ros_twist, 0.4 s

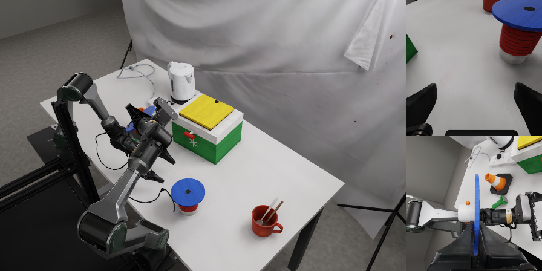R 150 -82 375, 30 84 -46, 31 -54 -78, 5. L 228 -61 66, 41 -76 -51, -89 -46 -3, 99. Camera -230 -798 1037, 49 55 -68, 75 -67 0

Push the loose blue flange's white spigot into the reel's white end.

right_twist: {linear: {x: 0.001, y: 0.000, z: 0.001}, angular: {x: 0.00, y: 0.00, z: 0.00}}
right_gripper: {position: 0.000}
left_twist: {linear: {x: -0.031, y: -0.108, z: -0.005}, angular: {x: -0.20, y: -0.06, z: -0.21}}
left_gripper: {position: 0.099}
